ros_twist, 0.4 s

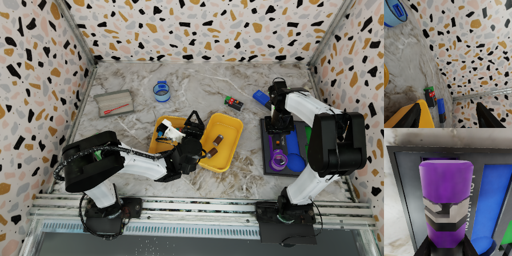R 294 -311 58, 1 -18 -98, -6 -98 18, 35. L 283 28 179, 100 -4 -8, 7 -30 95, 65. Camera -136 0 842, 50 3 -87, 3 -100 -2

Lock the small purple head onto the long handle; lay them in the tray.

right_twist: {linear: {x: 0.003, y: 0.004, z: -0.024}, angular: {x: 0.01, y: 0.00, z: 0.00}}
right_gripper: {position: 0.021}
left_twist: {linear: {x: 0.000, y: 0.000, z: 0.000}, angular: {x: 0.00, y: 0.00, z: 0.00}}
left_gripper: {position: 0.066}
